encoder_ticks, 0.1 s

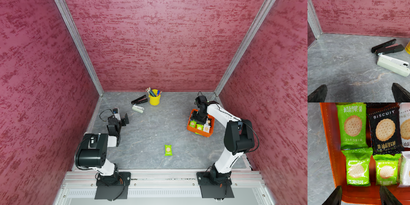R joints 8 103 76 -54 0 34, 361 -255 85, 16 1 -99, -43 -90 -8, 53. L joints 0 89 21 52 -2 -4, 397 315 115, 96 5 -28, 7 -100 5, 92. Camera -131 74 893, 64 -1 -77, -1 -100 1
2139,3217,2911,1438,2053,2437,53,2052,3062,2288,2640,2021,2004,92

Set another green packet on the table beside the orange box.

2132,3220,2914,1451,2036,2426,53,2052,3062,2288,2640,2021,2004,92
